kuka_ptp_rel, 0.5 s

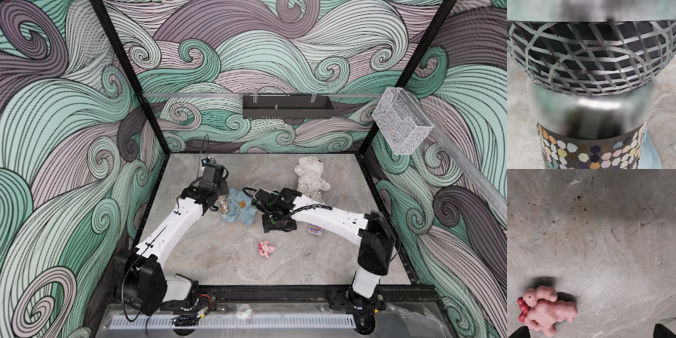R joints 55 105 88 -70 11 50, 229 -28 121, 20 -6 -98, 8 -99 8, 78. L joints -20 77 63 -32 -16 -30, 372 216 199, 72 2 -69, 20 -96 18, 40. Camera -120 74 881, 64 -1 -76, -1 -100 0

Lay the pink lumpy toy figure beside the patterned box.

R: PTP_REL {A1 3.51, A2 1.97, A3 -1.31, A4 2.93, A5 -5.10, A6 1.31}
R: GRIP(84.0)
L: GRIP(33.3)
